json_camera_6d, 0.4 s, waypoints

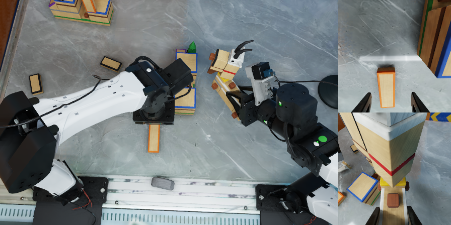R 172 -52 707, -51 -49 70, 85 -41 33, 32. L -35 17 761, 3 30 95, 100 4 -5, 52. Camera 792, 1 -32 -95
{"right": {"position": [0.172, -0.052, 0.707], "rotation": [-0.130, -0.768, -0.628, 0.848, -0.414, 0.330], "gripper": 0.032}, "left": {"position": [-0.035, 0.017, 0.761], "rotation": [0.048, -0.954, 0.297, 0.998, 0.035, -0.047], "gripper": 0.052}}

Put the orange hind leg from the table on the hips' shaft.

{"right": {"position": [0.170, -0.054, 0.704], "rotation": [-0.126, -0.761, -0.637, 0.844, -0.419, 0.334], "gripper": 0.000}, "left": {"position": [-0.041, 0.021, 0.761], "rotation": [0.048, -0.948, 0.315, 0.999, 0.046, -0.014], "gripper": 0.052}}
